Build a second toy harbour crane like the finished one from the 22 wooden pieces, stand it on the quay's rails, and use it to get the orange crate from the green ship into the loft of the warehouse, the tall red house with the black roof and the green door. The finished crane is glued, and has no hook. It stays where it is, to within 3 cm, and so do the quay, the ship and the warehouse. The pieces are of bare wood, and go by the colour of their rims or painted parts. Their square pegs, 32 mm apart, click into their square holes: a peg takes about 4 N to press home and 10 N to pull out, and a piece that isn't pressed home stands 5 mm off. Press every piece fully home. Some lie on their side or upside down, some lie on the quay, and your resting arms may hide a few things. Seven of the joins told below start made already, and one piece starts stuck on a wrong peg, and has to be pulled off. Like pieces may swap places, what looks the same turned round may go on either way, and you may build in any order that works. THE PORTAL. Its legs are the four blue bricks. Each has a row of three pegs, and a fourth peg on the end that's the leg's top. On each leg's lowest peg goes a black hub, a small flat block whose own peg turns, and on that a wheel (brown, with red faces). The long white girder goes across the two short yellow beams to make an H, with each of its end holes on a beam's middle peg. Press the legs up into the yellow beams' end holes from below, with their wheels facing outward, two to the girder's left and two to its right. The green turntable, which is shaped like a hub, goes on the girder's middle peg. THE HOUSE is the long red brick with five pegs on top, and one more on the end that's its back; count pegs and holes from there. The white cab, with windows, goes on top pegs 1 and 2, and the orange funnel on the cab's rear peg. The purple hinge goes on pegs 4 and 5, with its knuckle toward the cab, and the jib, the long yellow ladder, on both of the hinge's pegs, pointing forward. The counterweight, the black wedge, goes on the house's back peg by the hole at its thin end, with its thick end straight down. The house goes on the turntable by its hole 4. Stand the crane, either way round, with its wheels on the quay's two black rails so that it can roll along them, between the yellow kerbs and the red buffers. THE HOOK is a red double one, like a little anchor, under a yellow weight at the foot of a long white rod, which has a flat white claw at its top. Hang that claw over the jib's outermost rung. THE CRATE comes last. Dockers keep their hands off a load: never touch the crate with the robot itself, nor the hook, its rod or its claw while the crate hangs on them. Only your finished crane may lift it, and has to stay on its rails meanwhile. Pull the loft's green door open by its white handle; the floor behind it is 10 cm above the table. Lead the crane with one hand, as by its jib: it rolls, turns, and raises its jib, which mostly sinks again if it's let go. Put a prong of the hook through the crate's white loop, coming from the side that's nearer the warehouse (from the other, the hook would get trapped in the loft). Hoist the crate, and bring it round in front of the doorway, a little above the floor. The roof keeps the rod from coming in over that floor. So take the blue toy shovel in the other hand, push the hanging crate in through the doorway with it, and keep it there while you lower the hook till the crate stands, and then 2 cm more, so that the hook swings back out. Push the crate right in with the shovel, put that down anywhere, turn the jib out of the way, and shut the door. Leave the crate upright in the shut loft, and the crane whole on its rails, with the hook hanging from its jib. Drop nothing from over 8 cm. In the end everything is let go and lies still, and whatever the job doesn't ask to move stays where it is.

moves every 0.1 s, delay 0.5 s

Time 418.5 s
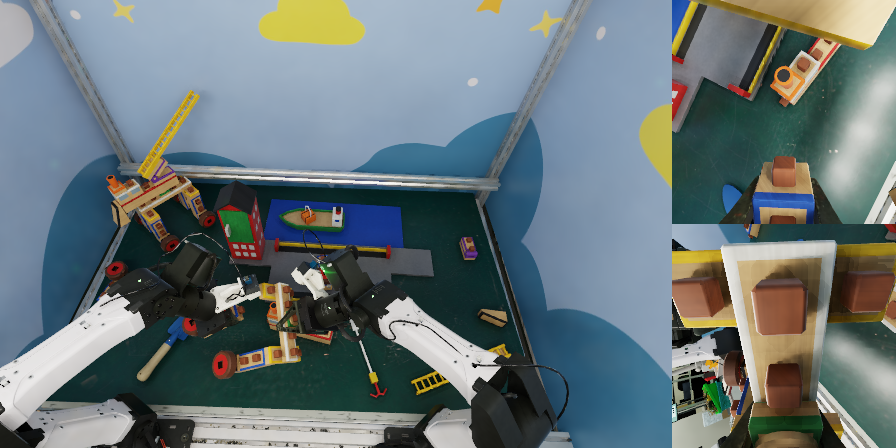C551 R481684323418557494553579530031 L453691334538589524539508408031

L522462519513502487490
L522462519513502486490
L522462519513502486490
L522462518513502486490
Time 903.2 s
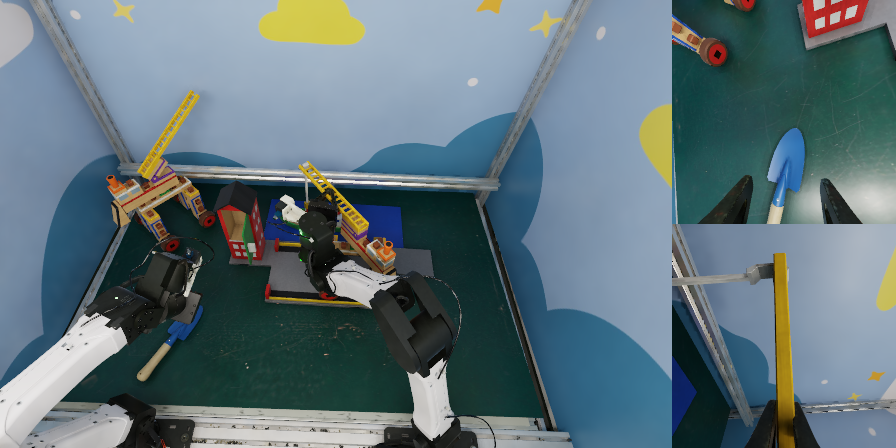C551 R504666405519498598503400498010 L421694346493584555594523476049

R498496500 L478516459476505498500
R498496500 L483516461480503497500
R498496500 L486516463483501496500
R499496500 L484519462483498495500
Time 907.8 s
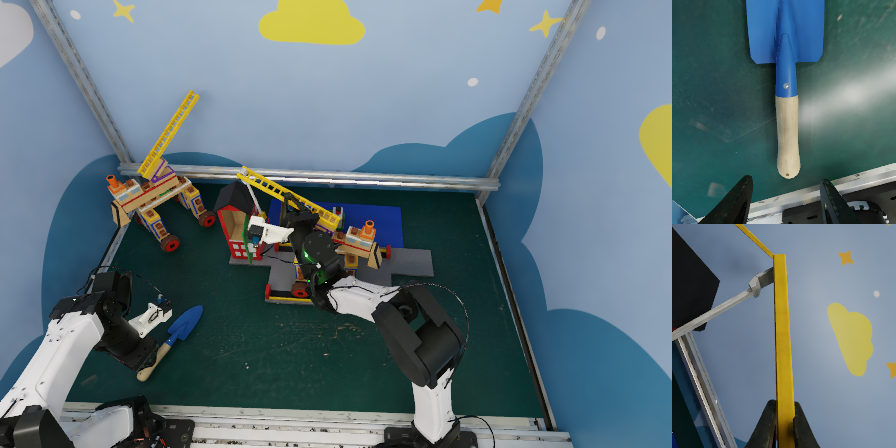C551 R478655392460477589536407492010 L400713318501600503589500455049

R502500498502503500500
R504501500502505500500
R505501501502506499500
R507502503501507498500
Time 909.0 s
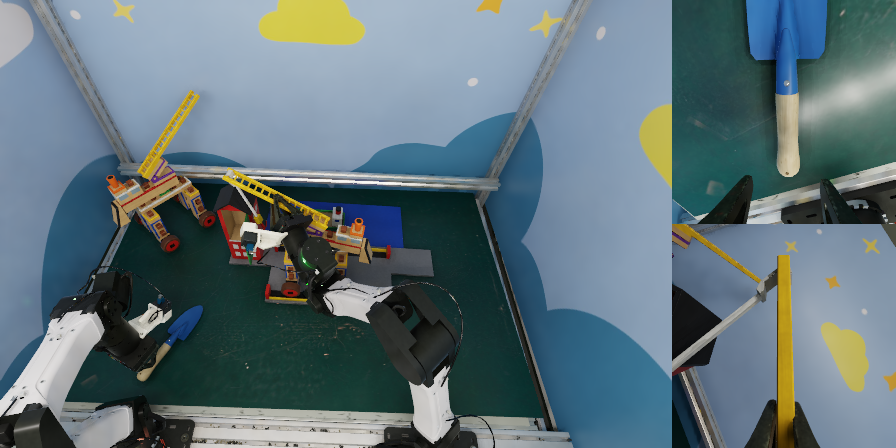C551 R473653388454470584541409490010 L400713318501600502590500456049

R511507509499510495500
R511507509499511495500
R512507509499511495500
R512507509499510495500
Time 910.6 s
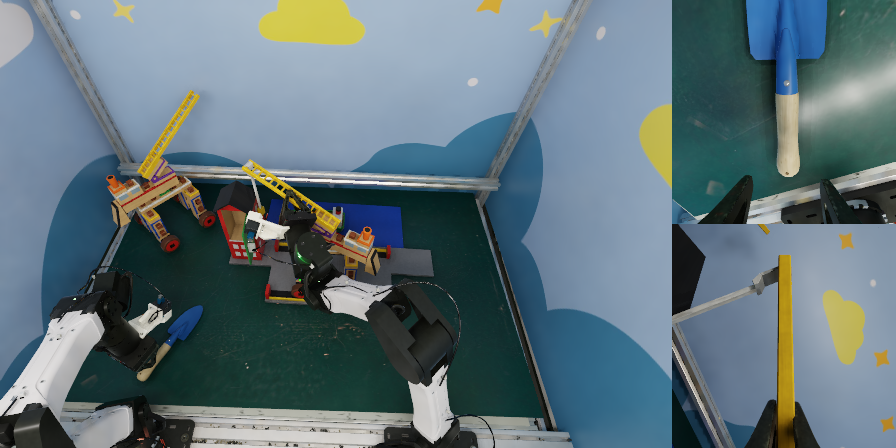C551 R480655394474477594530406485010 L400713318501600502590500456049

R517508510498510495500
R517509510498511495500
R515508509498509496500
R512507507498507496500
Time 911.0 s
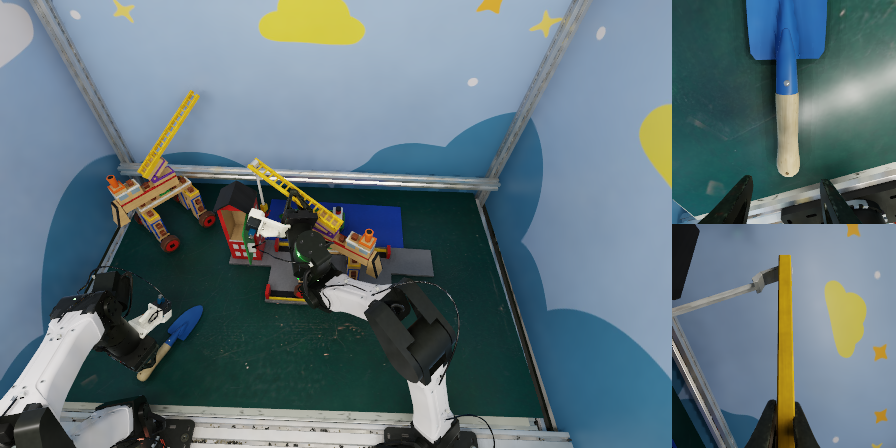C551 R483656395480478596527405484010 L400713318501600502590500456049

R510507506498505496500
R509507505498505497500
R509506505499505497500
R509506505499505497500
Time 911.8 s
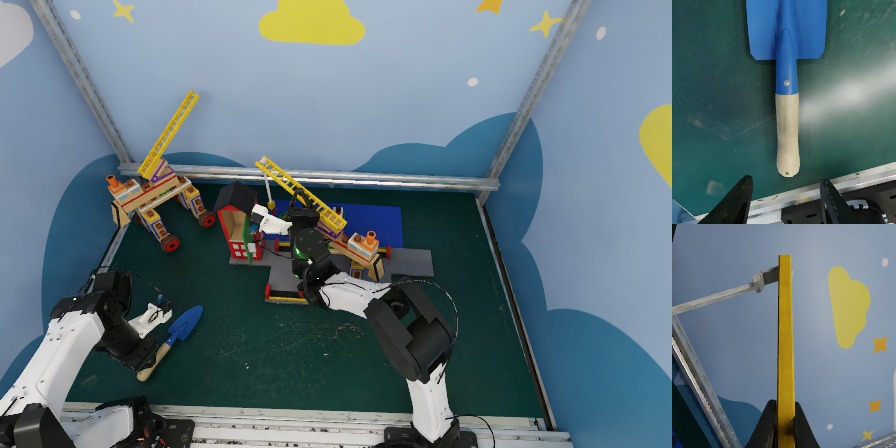C551 R485657397487480597524404484010 L400713318501600502590500456049

R508506505499504497500
R508506504499504497500
R508506505499504497500
R508505504499504498500
R506505503499503498500
R506505503499503498500
R506505503499503498500
R506505503499503498500
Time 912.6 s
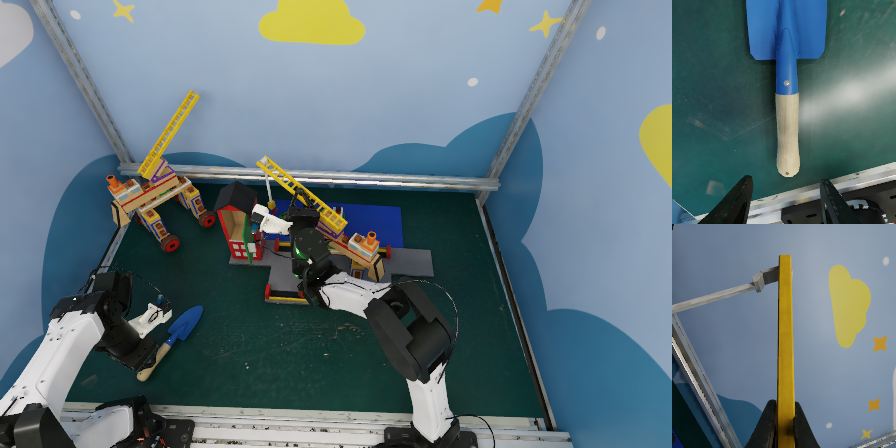C551 R486657397487481597523404484010 L400713318501600502590500456049

R506505503499503498500
R505505503499502498500
R504505503
R501504501
R500504501
R499504500
R499504500
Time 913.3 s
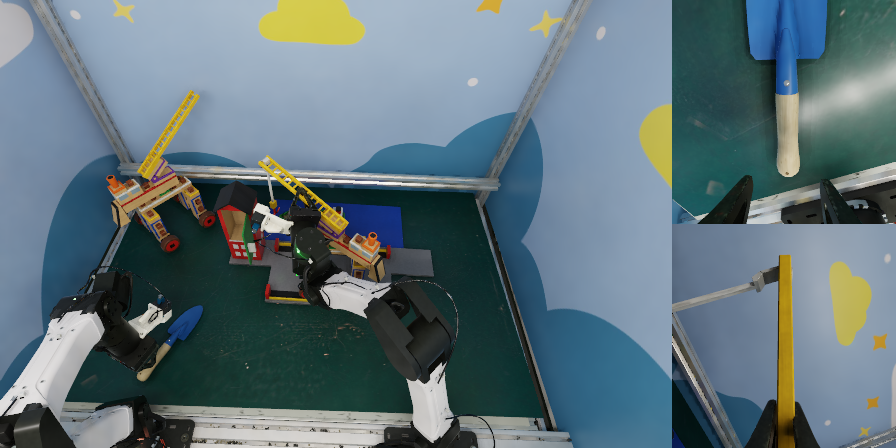C551 R487657398489481598522404484010 L400713318501600502590500456049

R499504500
R499504500
R499504500
R499504500
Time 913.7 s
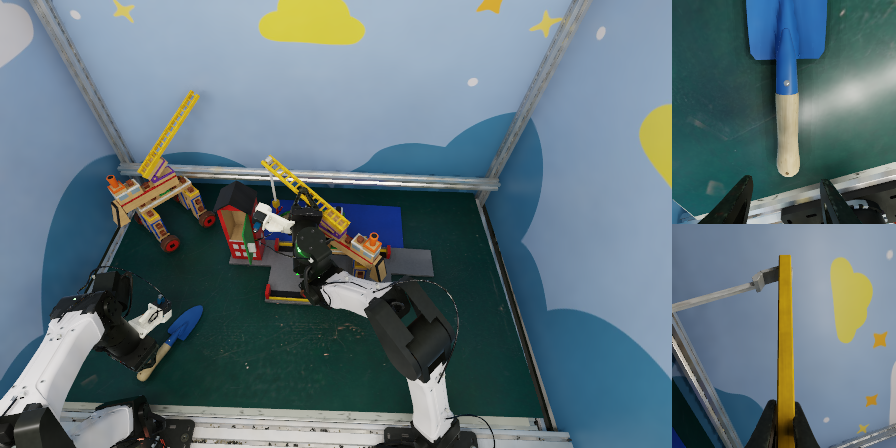C551 R488657398490481598521404483010 L400713318501600502590500456049

R499504500
R500504500
R500503500
R503504502499502499500
R505505503499504499500
R507505505498505498500
R509505506498506499500
R510504506498507499500
R510504507497507499500
R510505507497507499500
R510505507497507499500
R511505506497507499500
R510505506497507499500
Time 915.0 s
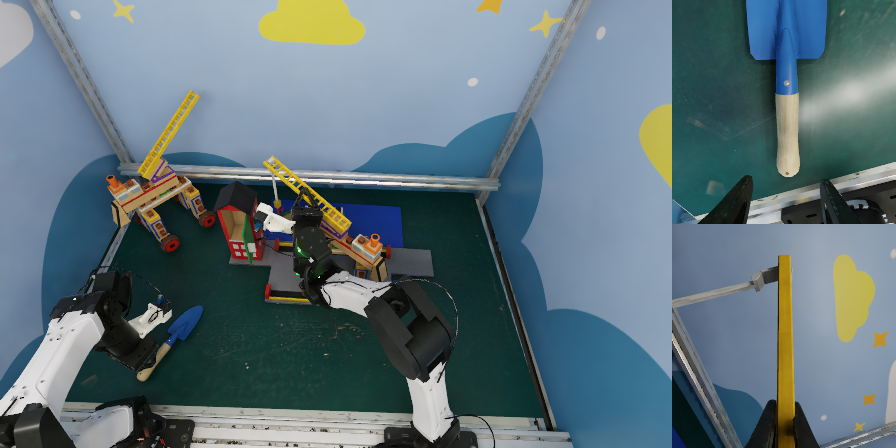C551 R489658399493482598518403483010 L400713318501600502590500456049

R510505506497507499500
R510505506497507499500
R510505506497507499500
R510505506497507499500
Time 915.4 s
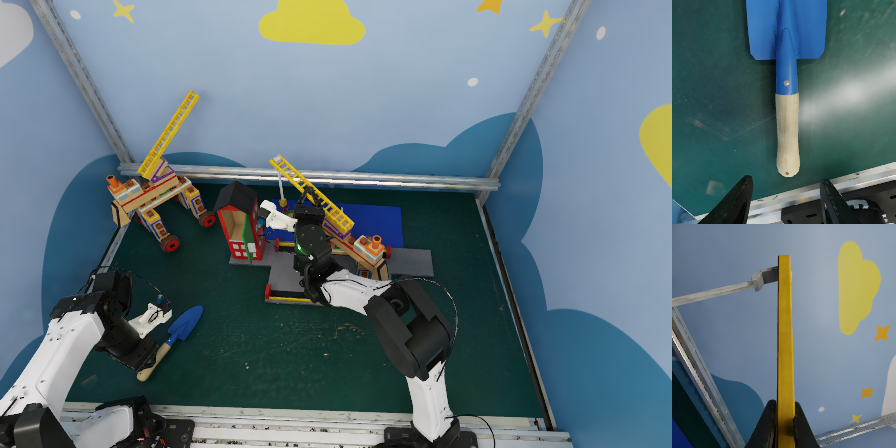C551 R492659400498483599516403484010 L400713318501600502590500456049

R510504506497508500500
R510504506497508500500
R510504505498507500500
R510504504498507500500
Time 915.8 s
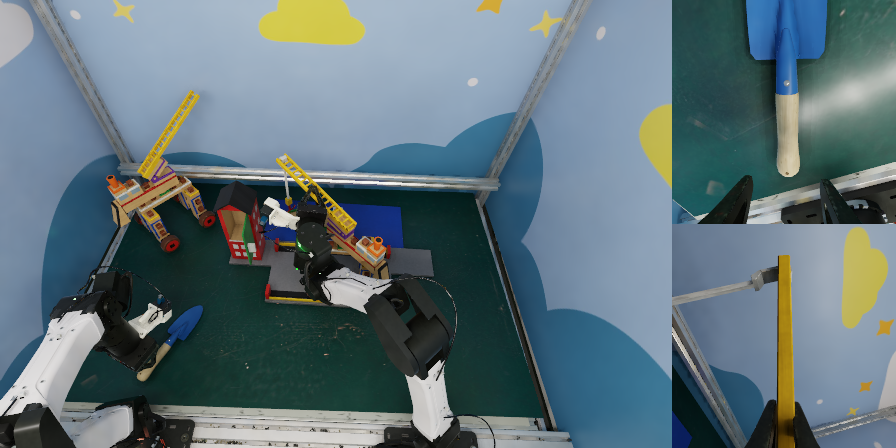C551 R494659401503485599514402484010 L400713318501600502590500456049

R510504504498507500500
R510503505498507500500
R508502504499507501500
R507501503500507502500
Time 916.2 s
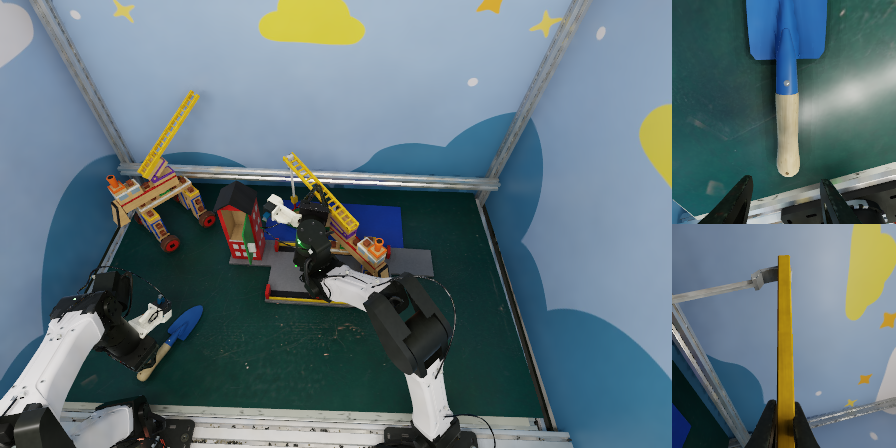C551 R497660403509486599512402485010 L400713318501600502590500456049

R506500502501506502500
R505498501502505503500
R503496499504503504500
R501494498505502506500
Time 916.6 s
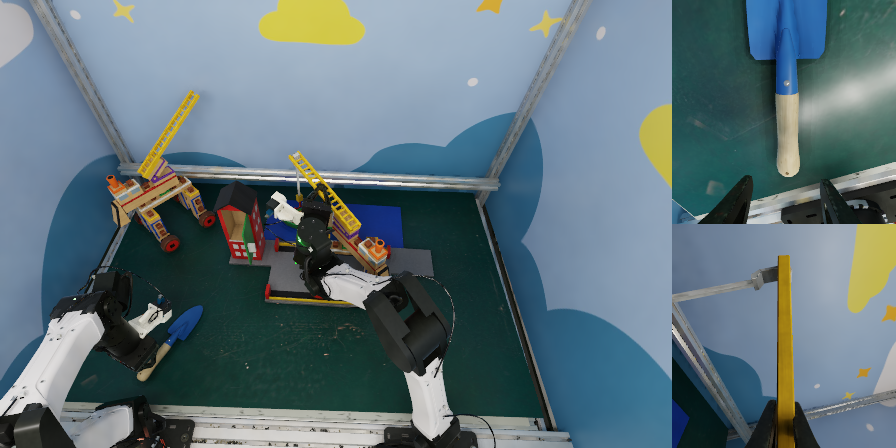C551 R499660404515487598511402485010 L400713318501600502590500456049

R498492496506499507500
R496491494507497507500
R493489491508493508500
R491489489508490508500
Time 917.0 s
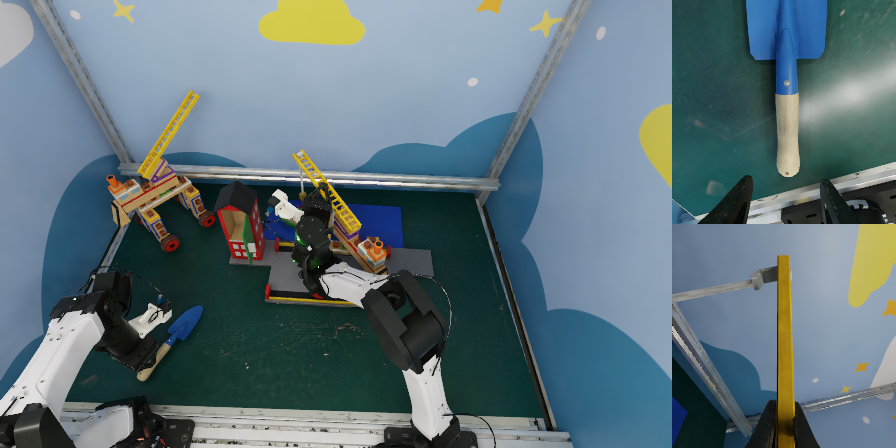C551 R500660404519486597510402484010 L400713318501600502590500456049

R488489486508486508500
R487489484507482508500
R487489481506479508500
R488488480505477509500
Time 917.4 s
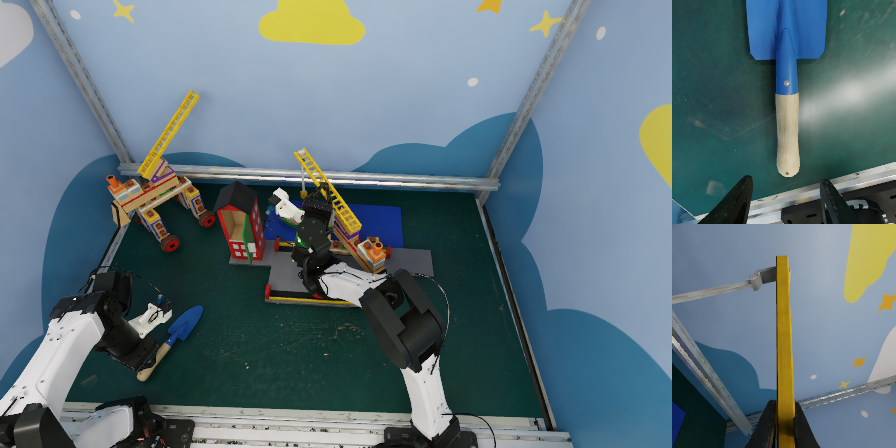C551 R501659404520484597511402481010 L400713318501600502590500456049

R490489479505477509500
R492489479504476509500
R494490479503476509500
R496490479502476509500
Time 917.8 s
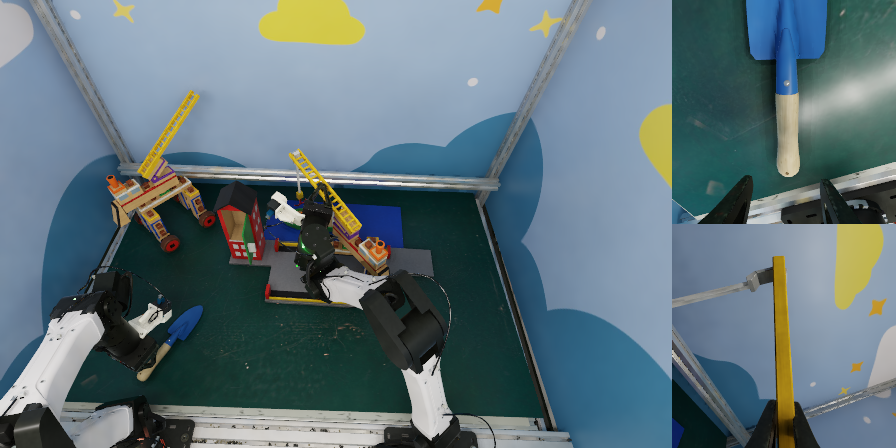C551 R499659402511479597515404477010 L400713318501600502590500456049

R496491479501477508500
R497492479501478507500
R498493483501483507500
R498493484500485507500
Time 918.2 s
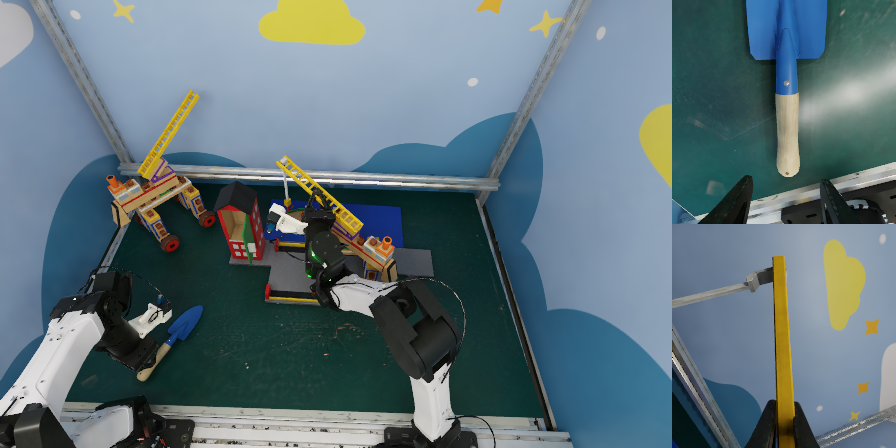C551 R496658398494477597520405478010 L400713318501600502590500456049

R498493484500485506500
R499493485500487506500
R500494486500488506500
R501494486500489506500
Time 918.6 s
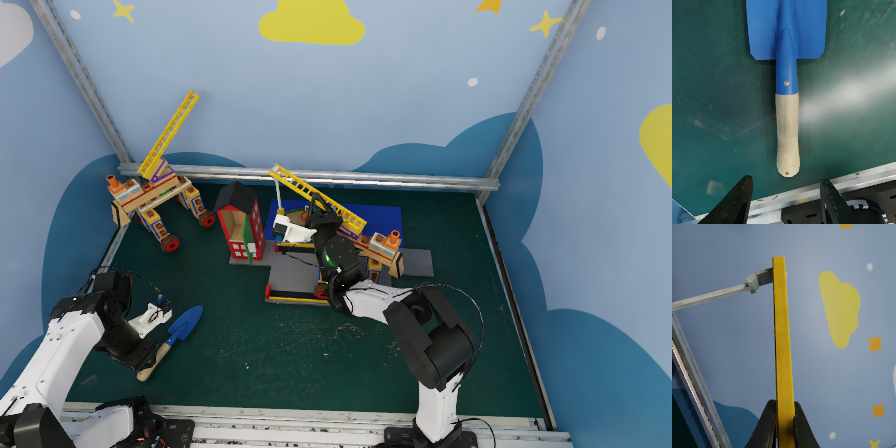C551 R495657394473476593527405483010 L400713318501600502590500456049

R502494487499490506500
R503494488499491506500
R503494490499494506500
R504494491499495505500
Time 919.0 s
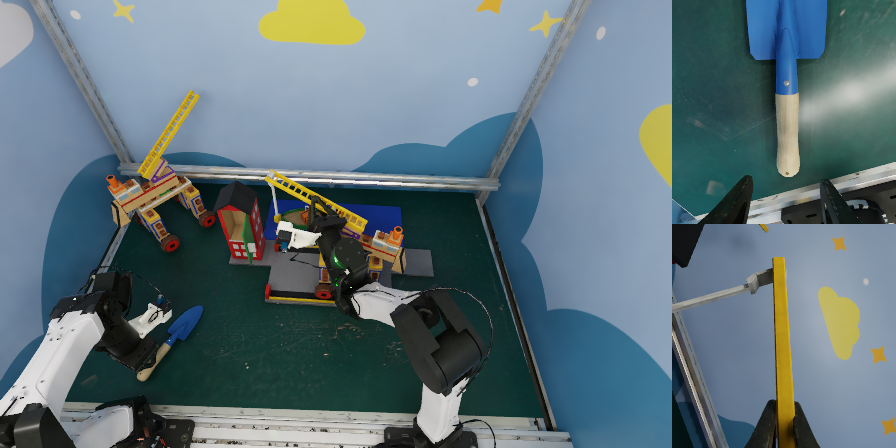C551 R494657391463475590529405486010 L400713318501600502590500456049

R504494492499497505500
R504494493499497505500
R505494493499498505500
R505494493499498505500
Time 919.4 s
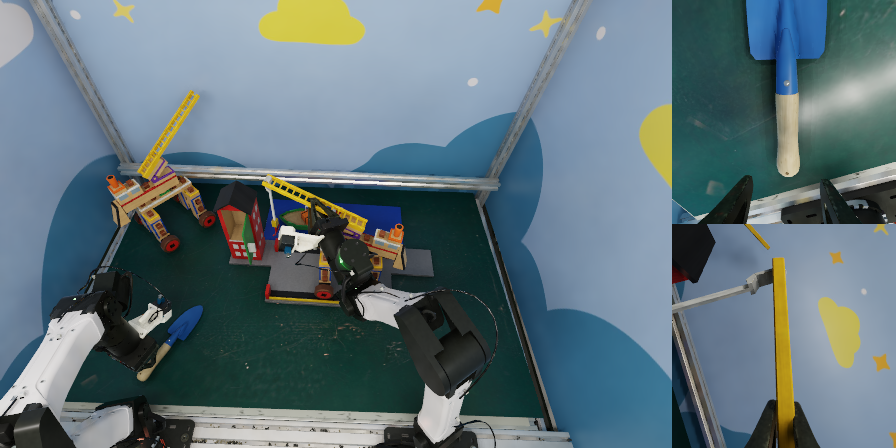C551 R494657389456475586531406488010 L400713318501600502590500456049

R505494493499498505500
R505494494499498505500
R505494494499499505500
R505494494499499505500
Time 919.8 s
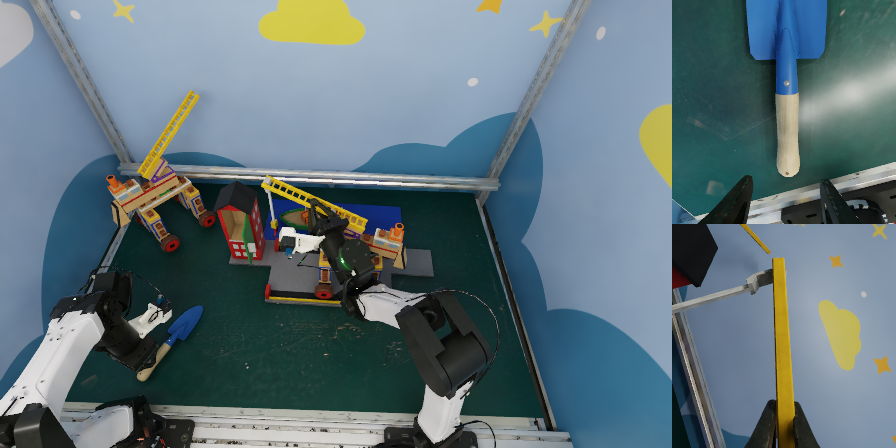C551 R493657389455475586531406489010 L400713318501600502590500456049

R505494494499499505500
R505494494499499505500
R505494494499499505500
R505494494499499505500
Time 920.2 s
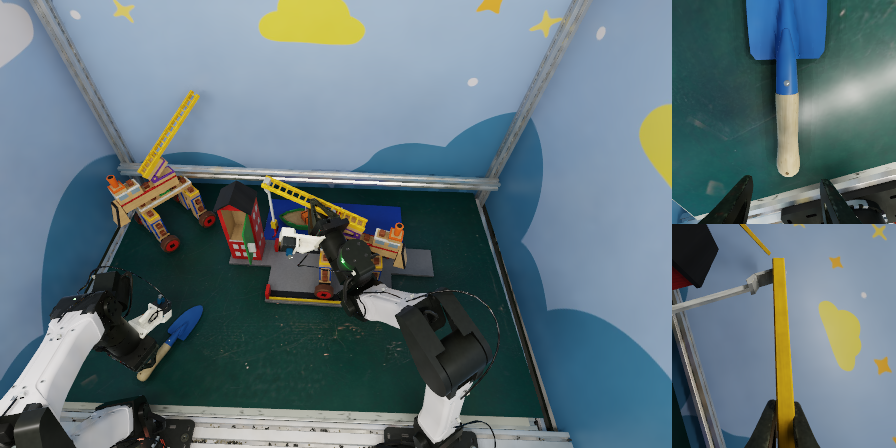C551 R493657389454475585531406489010 L400713318501600502590500456049

R504495494499499505500
R502495496499499504500
R500497497499499503500
R500498498
R500498498
R499498498
R499499498
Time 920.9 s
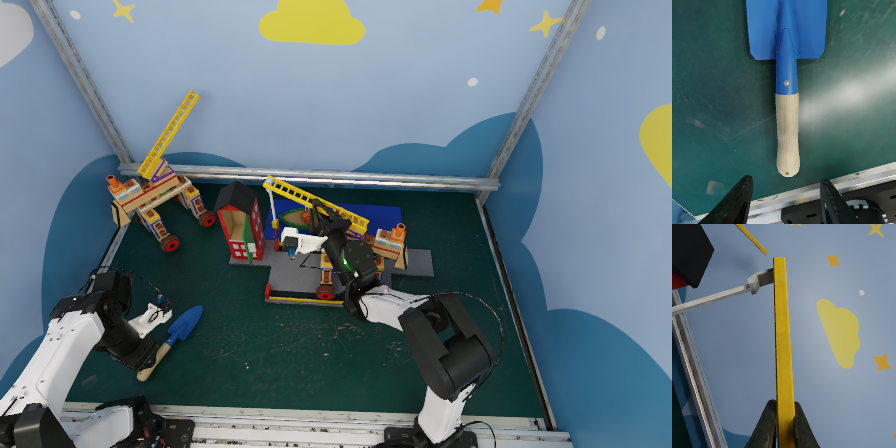C551 R495656388455474585533406489010 L400713318501600502590500456049

R500499498
R499499498
R499499498
R499499498
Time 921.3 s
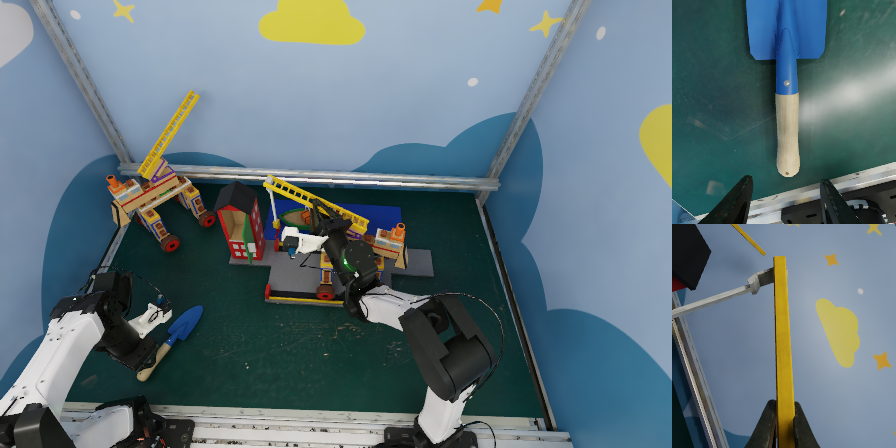C551 R495656388455474585535407490010 L400713318501600502590500456049

R499499498
R499499498
R499499499
R499500500500501500500
R499501502500503498500
R500503505499505497500
R500504508499508495500
R501506512498511494500
R501509516497514491500
R501511520496516489500
R501514523495518487500
R502517524494519486500
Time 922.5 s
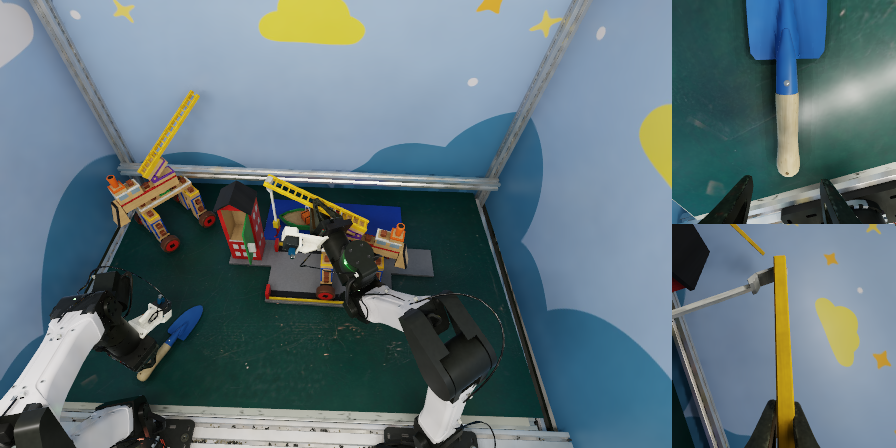C551 R495656388455474586535407490010 L400713318501600502590500456049

R502518524494520485500
R503518524494520485500
R504518523494519486500
R505518522493518486500
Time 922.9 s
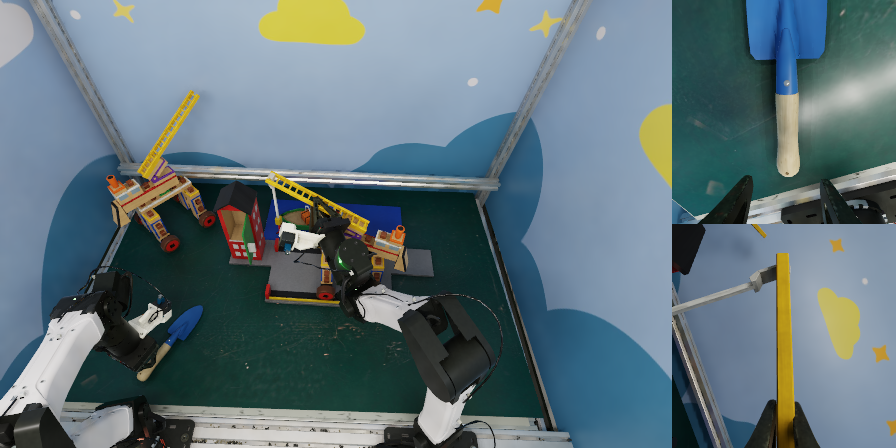C551 R495656389462477589532406489010 L400713318501600502590500456049

R506518520493517487500
R505517519493515487500
R503515515495511489500
R501513513495510490500
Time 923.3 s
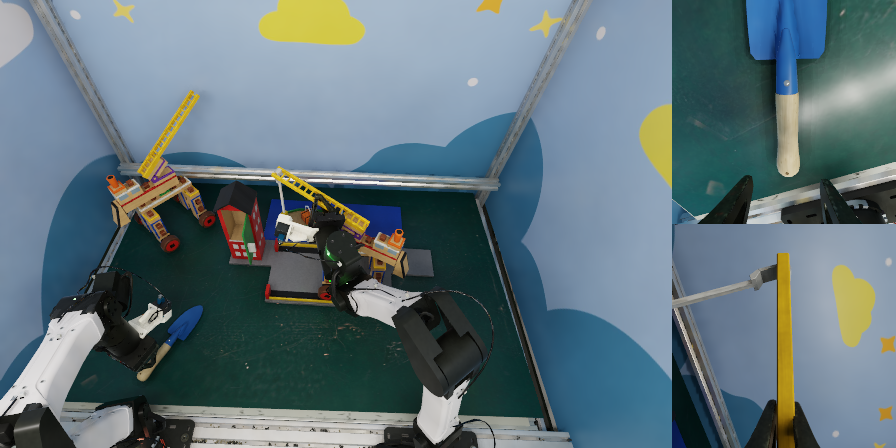C551 R497659395477485596521403490010 L400713318501600502590500456049

R500512512495509491500
R498511511496508491500
R498511510496507492500
R498510510496506492500
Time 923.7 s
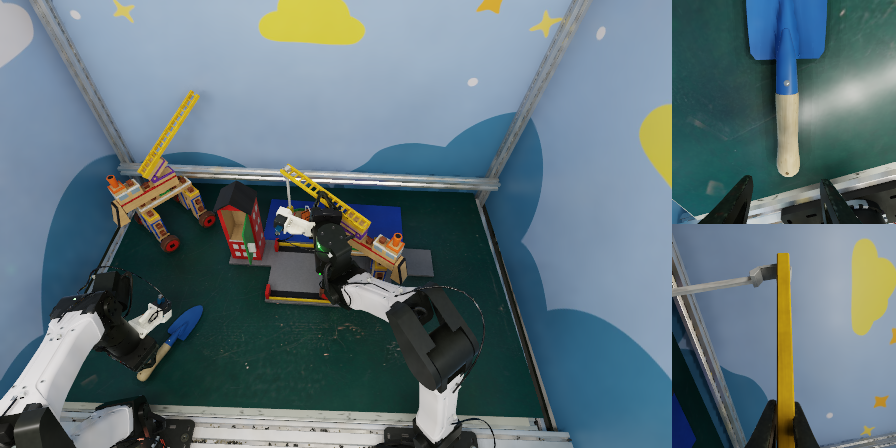C551 R499661399491491599513401493010 L400713318501600502590500456049

R498510510497506492500
R498510509497506493500
R497509508497505493500
R497509508497504493500
